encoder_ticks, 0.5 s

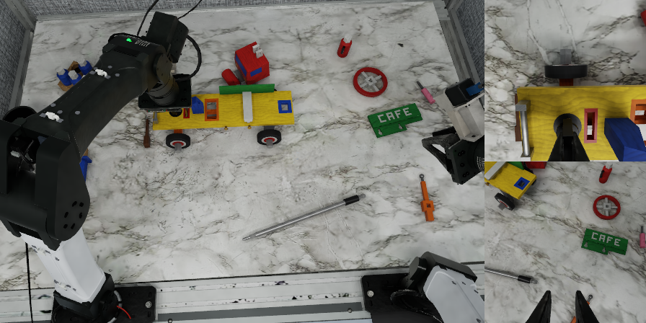R joints -25 55 56 -63 -33 -46, 234 -309 213, 58 33 -75, 49 -87 0, 23. L joints -21 110 89 -53 -6 -20, 402 165 100, 27 0 -96, -1 -100 0, 8. Camera -24 27 790, 38 -1 -93, -5 -100 -1
1765,2672,2685,1332,1669,1529,23,1806,3305,3056,1445,1981,1817,8

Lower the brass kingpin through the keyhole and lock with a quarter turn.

1765,2672,2685,1332,1669,1529,23,1805,3319,3031,1479,1980,1818,0
